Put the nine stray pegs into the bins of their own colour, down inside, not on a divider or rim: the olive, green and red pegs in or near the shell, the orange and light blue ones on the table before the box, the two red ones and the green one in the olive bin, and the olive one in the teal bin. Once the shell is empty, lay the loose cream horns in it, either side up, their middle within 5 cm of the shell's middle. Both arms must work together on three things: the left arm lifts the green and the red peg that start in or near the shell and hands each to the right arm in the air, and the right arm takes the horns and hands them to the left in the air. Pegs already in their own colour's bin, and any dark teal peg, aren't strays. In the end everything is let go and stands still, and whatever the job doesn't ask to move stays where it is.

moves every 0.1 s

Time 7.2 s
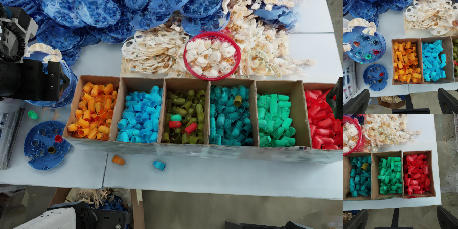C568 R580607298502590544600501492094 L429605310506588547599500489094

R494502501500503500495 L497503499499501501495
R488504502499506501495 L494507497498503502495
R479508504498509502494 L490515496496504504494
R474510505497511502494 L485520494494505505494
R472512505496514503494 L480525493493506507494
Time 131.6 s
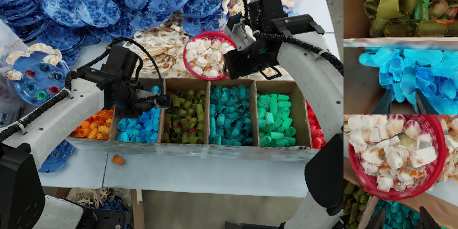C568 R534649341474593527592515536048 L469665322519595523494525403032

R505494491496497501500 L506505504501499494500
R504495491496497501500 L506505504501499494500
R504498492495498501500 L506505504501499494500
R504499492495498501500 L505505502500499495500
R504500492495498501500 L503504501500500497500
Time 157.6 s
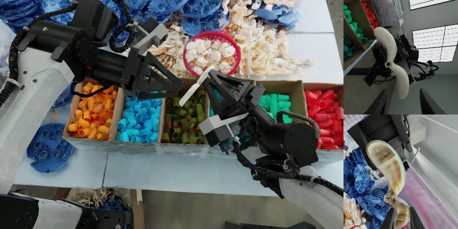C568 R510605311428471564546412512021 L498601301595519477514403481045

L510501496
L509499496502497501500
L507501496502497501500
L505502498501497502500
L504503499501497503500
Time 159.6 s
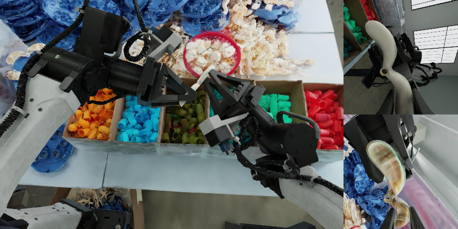C568 R510605311428471563546412512021 L504602298595520478516403481024

L500499502500500499494
L500499502501500499494
L500499501501500499494
L501499501501500499495
L501499501501500499495
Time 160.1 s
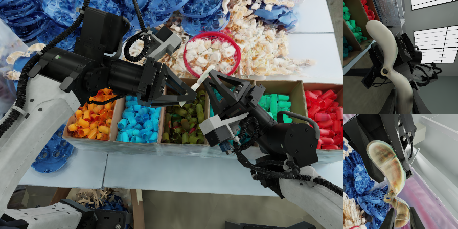C568 R510605311428471563546412512021 L504602298595520478516403481021

L500499501501500499507
hold
hold
hold
hold
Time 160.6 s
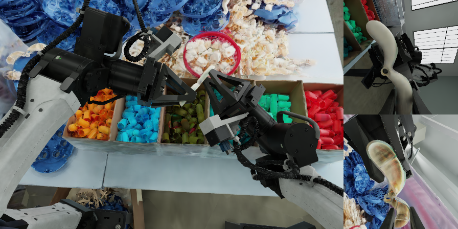C568 R510605311428471564546412512021 L504602298595520478516403481021

hold
hold
hold
R500500499500500499526
R500500499500500499526
R502500497500500500514 L497500497499501500500
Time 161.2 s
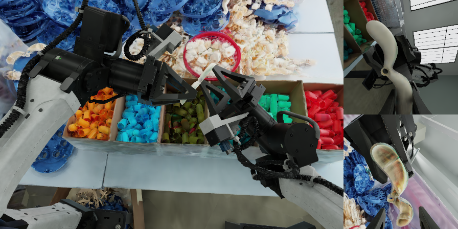C568 R510605311428471564546412512046 L504602299596520478515404478021

R503501495 L493501495497502501500
R510504490 L486500496497502501500
R515507486 L479497499496501501500
R521513486492504503500 L474495503497498502500
R523517490485507507500 L473498503496496503500
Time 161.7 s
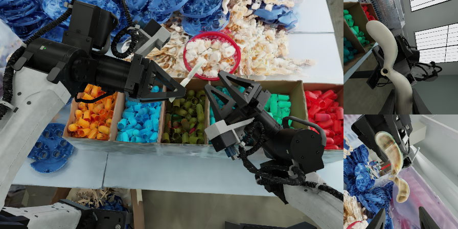C568 R513606308429471564547413513046 L498600299596521481516405474021

R523518490480509511500 L467504500496492505500
R525522494475513513500 L460505500497489506500
R521524499477512511500 L468503497498491505500
R520526501477512510500 L466507492501490507500
R520531503476512510500 L464513489502489508500
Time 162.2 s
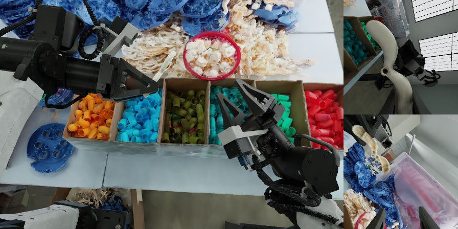C568 R520606304439474575559422521046 L485600302597525495522407470021

R517531502478511508500 L467516490499490508500
R518530502478511509500 L465520490499489509500
R519531503477512509500 L465524488500489509500
R518530503480511508500 L470523488498490508500
R519530502479512509500 L470524486499490509500
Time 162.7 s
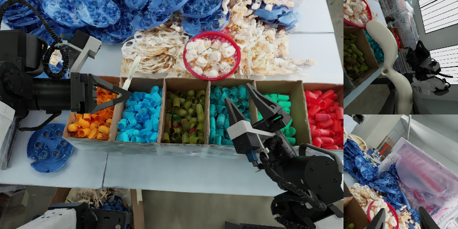C568 R525609303449483584569433528046 L472605300594531514534412467021

R520532504478513509500 L469526486500489510500
R517529503481511508500 L474525487498491508500
R519526504481512508500 L473526487499491509500
R520524504480514509500 L472529487500490510500
R517518503483512508500 L476526487498491509500
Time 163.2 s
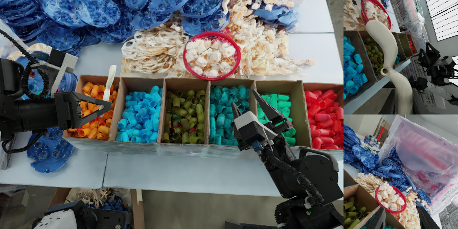C568 R530617304460498592578446532046 L460613298587539531548419466021

R517512503484513509500 L475527486498492510500
R519510503483514510500 L473529487499492511500
R517509502486512509500 L477528487497493509500
R518509501486512509500 L477530485497493510500
R519511500484513509500 L475530485499493511500
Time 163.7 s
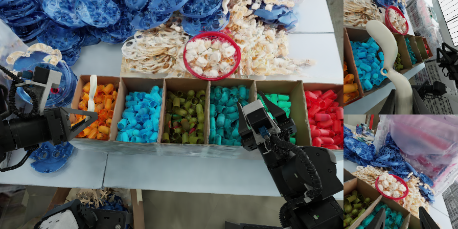C568 R535620305471512595586459531046 L449621296577547544562429467021

R517508500487512507500 L478527486498494510500
R518506499486513507500 L476529487498495511500
R519509498485513507500 L474530488499496513500
R517508498487511506500 L476528489498496511500
R518509498486512506500 L475529489498497513500
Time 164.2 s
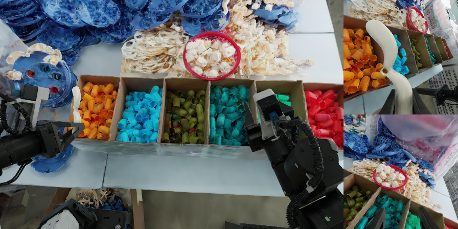C568 R538621305479524595591470528046 L439630294566554553574439472021

R519513498483513506500 L473529490499497515500
R518511499485512506500 L475527490498497513500
R521511499484513505500 L473528490497498514500
R524516499482514504500 L470529491497498515500
R522514498484513503500 L473527491496498513500
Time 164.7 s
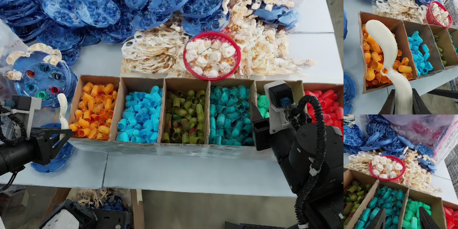C568 R543622305487541590596482522046 L427639293549564559587458474021

R522512497483513504500 L471529491495499513500
R522514496482512504500 L468531491493499514500
R521511496484511504500 L470530491493499512500
R519512495483510504500 L469531491492500512500
R517514493481509504500 L467532491491500513500
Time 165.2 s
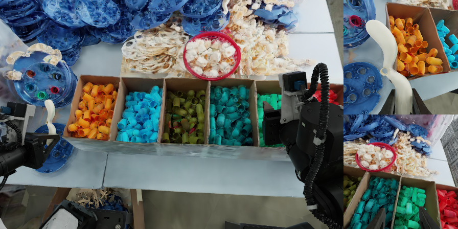C568 R551625306498557582599488511046 L415647293534572560594475476021

R515512494482507504500 L470530491491500511500
R516512493481507505500 L469531490490501511500
R517513492480507505500 L467532490489501511500
R515513492481506505500 L470531490489501510500
R515513491480506505500 L469533490488501510500
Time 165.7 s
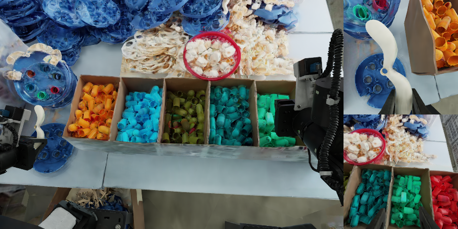C568 R558626306502572569600494503046 L402656293521580556597491476021

R515513490479505505500 L469534490488502510500
R515512491481505505500 L472534489488501508500
R515512490481505505500 L477532489489501506500
R514512488482504505500 L482530490490501504500
R514511489483503504500 L487529490490500502500
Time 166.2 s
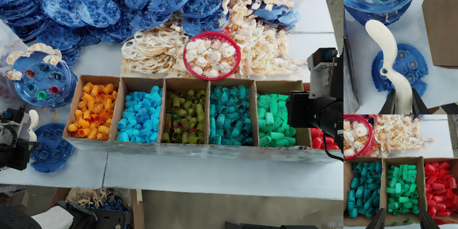C568 R565628306503584554600500495046 L391665293512586550597502474021

R512510489485502504500 L491527489490500501500
R509509491488501503500 L497523488491499499500
R507507493490500502500 L501520488492499497500
R507506495492500502500 L505519487492499496500
R507505496493500501500 L507519487491500495500
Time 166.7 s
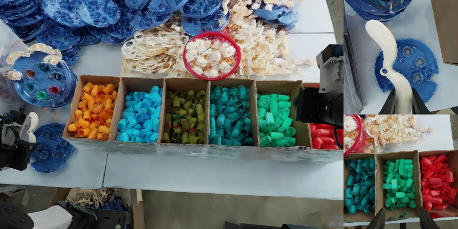C568 R569629306502589546600502491046 L388669293509587548596505473021

R508505497493500501500 L508519487491500494500
R507505497493500501500 L509520487491500494500
R505505496494500501500 L509518487492499494500
R502506495495500501500 L509515488492499494500
R501506494495499501500 L509513488492499494500
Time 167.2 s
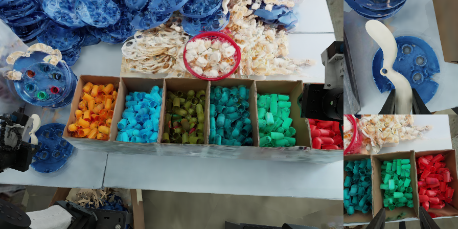C568 R571628307503590544599502490046 L389671293509588547596504473021

R501506494496499501500 L508512489492499495500
R501505494496499501500 L508512489493499495500
R500505494496499501500 L509512489493499494500
R500505495496499501500 L509510489493499494500
R500504497 L507507492495500496500
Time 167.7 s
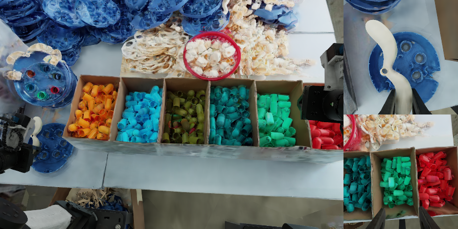C568 R571630306502591541599502490046 L389673291510589544596502473021

R500502498 L506504494496500497500
L505502496498500497500
L504501497
L503500499
hold
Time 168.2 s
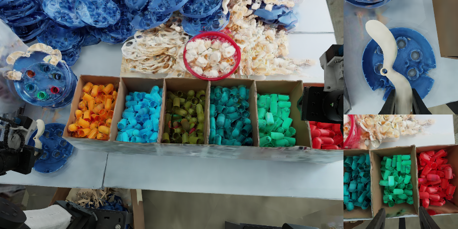C568 R571630305501592540600503491046 L390674290513590541596499473021

hold
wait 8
L499502501501500501500
L498506500501500502500
L499512498
L500517497501499503500
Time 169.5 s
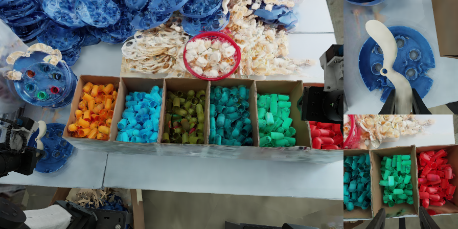C568 R571630305501592540600503491046 L392676289513590541596498473021

L499518498501499503500
L497516499502499503500
L494514501502499503500
L493513502502499503500
L493511502502499503500
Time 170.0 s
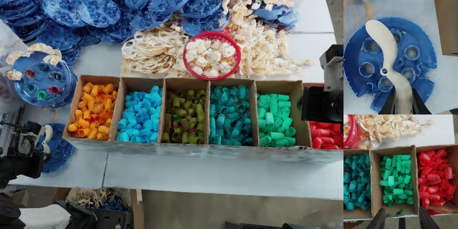C568 R571630305501592540600503491046 L393682288514591540596497474021

L494510502502499503500
L495509501501499503500
L495508501
L495506501
L496505500
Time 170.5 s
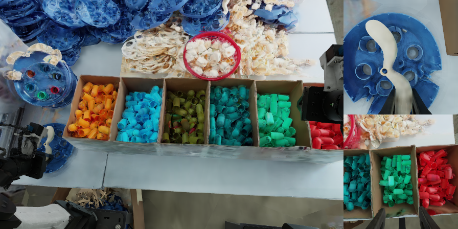C568 R571630305501592540600503491046 L393685288513590541596498473021

L496504500501499502516
L497504500500499501516
L496503500500499501510
L496502500
L495501501
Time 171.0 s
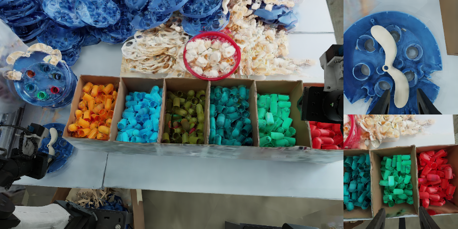C568 R571630305501592540600503491046 L393686288514591540596497474037

L495501501
L497498499
L500495497500500500500
L503487495499500499500
L505479493498500498500
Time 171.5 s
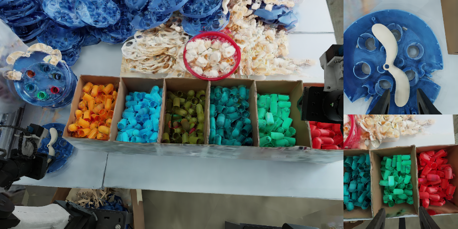C568 R571630305501592540600503491046 L393686287514591540597497474037

L504468494
L499458495
L496456497
L497457497500501501500
L499466497500501501500
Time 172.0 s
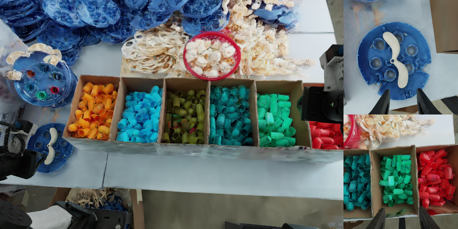C568 R571630305501592540600503491046 L392673287513591540597498475037

L499473497501501502500
L500481498
L499485499
L499487500
L497487501
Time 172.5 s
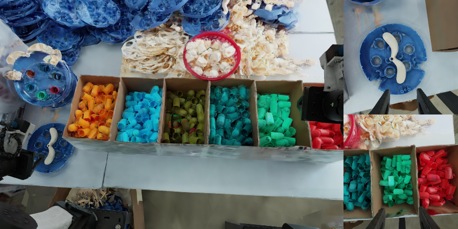C568 R571630305501592540600503491046 L392670286514591540597497474037

L497487502
L497487502
L497489502
L499494501
hold
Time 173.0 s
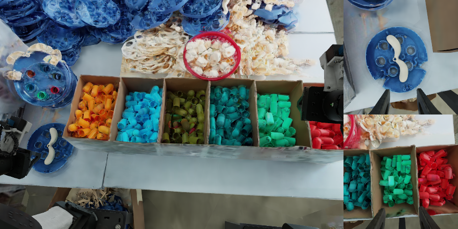C568 R571630305501592540600503491046 L391667286512590541597499474037

hold
hold
hold
hold
hold
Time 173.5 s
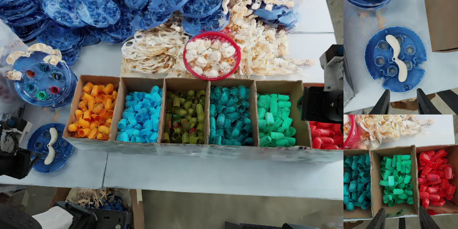C568 R571630305501592540600503491046 L392667286512590541597499474037

hold
hold
hold
hold
hold
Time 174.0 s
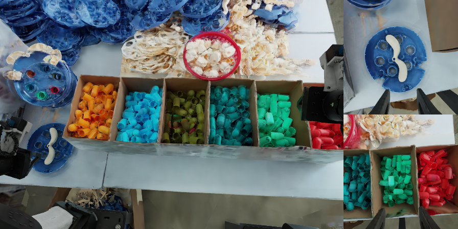C568 R571630305501592540600503491046 L392667286512590541597499474037

hold
hold
hold
hold
hold
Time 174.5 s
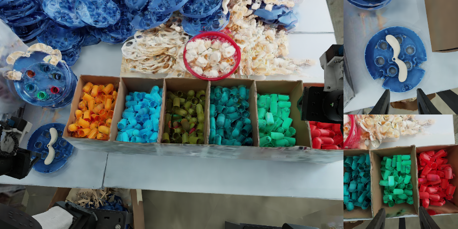C568 R571630305501592540600503491046 L392667286512590541597499474037

done
